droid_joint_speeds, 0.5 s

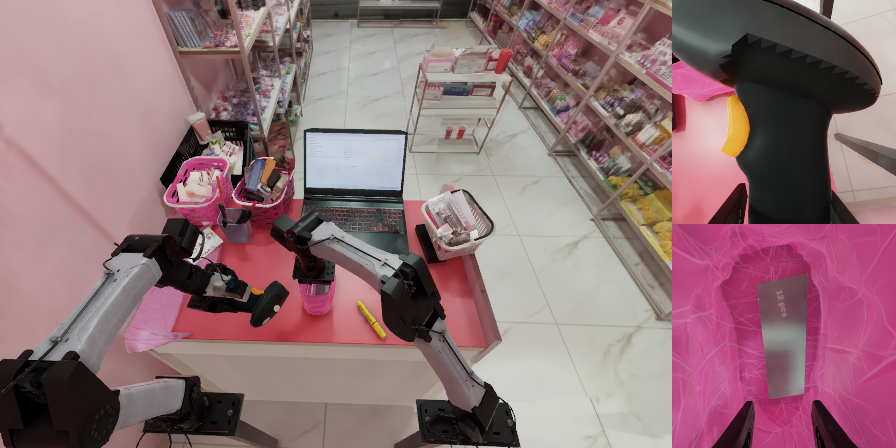R joints 52 134 124 -79 7 54, 301 39 83, 10 -5 -99, -5 -100 4, 39. L joints 0 73 60 -74 32 104, 208 220 158, 6 -53 -85, -96 21 -20, 51. Camera -96 -34 804, 64 3 -77, 3 -100 -2

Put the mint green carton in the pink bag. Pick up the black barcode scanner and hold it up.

[0.01, -0.11, 0.45, -0.33, 0.03, -0.08, 0.68, 0.00, 0.00, -0.01, 0.00, 0.00, 0.00, 0.51]
